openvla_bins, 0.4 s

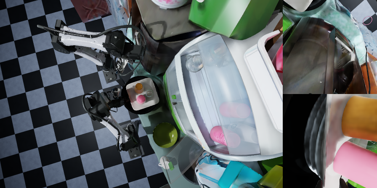R -109 47 1119, 74 -19 65, 57 -34 -75, 17. L -61 -211 792, 15 -13 98, -86 -50 7, 20. Camera 1233, 0 -9 -100

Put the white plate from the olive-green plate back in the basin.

115 130 109 128 128 129 46 128 128 128 128 128 128 56
